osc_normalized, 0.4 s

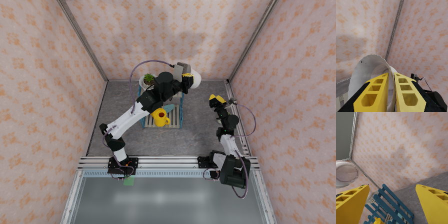R 329 -292 309, 91 31 27, 40 -63 -66, 93. L 317 -113 497, 67 -74 -5, -69 -65 31, 9. Camera -160 -4 985, 50 0 -87, 0 -100 -1

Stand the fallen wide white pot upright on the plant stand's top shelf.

[-0.087, -0.168, -0.164, -0.237, 0.083, -0.064, -1.00, -0.047, 0.023, -0.058, 0.243, -0.076, -0.075, 1.00]
